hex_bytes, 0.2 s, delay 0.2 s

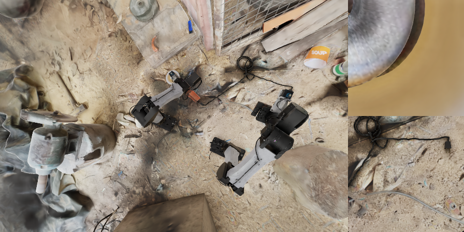R 246 803 14, 15 89 42, 93 2 -37, 95. L -178 1088 164, -22 95 22, 76 3 65, 55. Camera 1118, -21 98 -2, 98 21 0

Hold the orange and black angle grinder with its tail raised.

8008008008008008000008F787E5EE5BB7CD6DFDB6
